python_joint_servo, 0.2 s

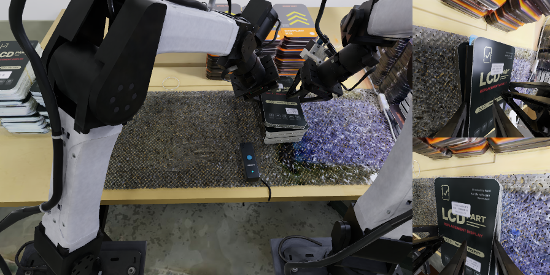R joints -11 110 75 -49 -29 -10, 379 -218 74, 20 46 -86, 6 -88 -46, 36. L joints -40 122 92 -29 14 -51, 376 -139 87, 24 -50 -83, 5 -85 53, 35. Camera -103 16 547, 60 -2 -80, -2 -100 0
right.servo_j([-0.196, 1.915, 1.316, -0.862, -0.510, -0.166])
right.gripper.move(0.036)
left.servo_j([-0.703, 2.124, 1.609, -0.513, 0.240, -0.888])
left.gripper.move(0.035)

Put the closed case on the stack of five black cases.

right.servo_j([-0.187, 1.959, 1.268, -0.855, -0.572, -0.181])
right.gripper.move(0.035)
left.servo_j([-0.727, 2.145, 1.605, -0.487, 0.266, -0.901])
left.gripper.move(0.034)
